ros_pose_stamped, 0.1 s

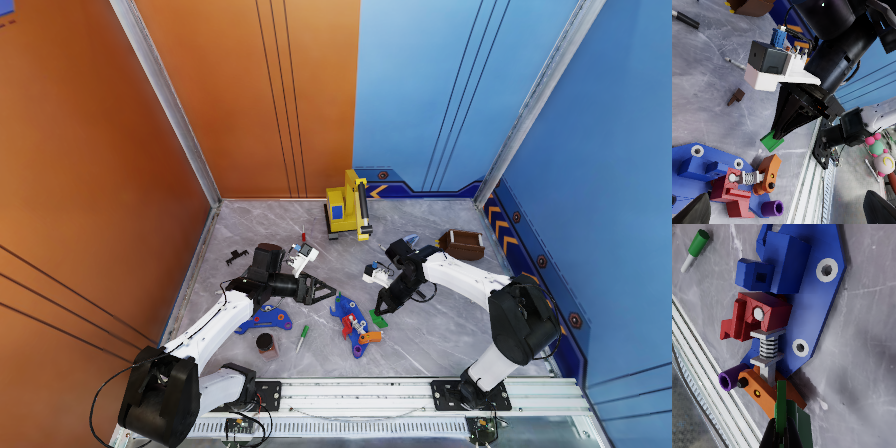R 203 -71 86, -26 52 -81, 57 -60 -56, 5. L 226 81 187, 9 -93 -35, -59 -33 73, 90. Camera -128 55 874, 65 0 -76, 0 -100 0
right_pose: {position: {x: 0.2027, y: -0.0706, z: 0.0861}, orientation: {x: -0.893, y: -0.331, z: 0.032, w: 0.304}}
right_gripper: {position: 0.0047}
left_pose: {position: {x: 0.2257, y: 0.0809, z: 0.1873}, orientation: {x: 0.787, y: -0.232, z: 0.215, w: 0.529}}
left_gripper: {position: 0.0901}

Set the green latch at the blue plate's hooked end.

right_pose: {position: {x: 0.2041, y: -0.0452, z: 0.1199}, orientation: {x: -0.791, y: -0.491, z: -0.078, w: 0.357}}
right_gripper: {position: 0.0000}
left_pose: {position: {x: 0.2030, y: 0.0698, z: 0.1873}, orientation: {x: 0.753, y: -0.259, z: 0.180, w: 0.578}}
left_gripper: {position: 0.0905}
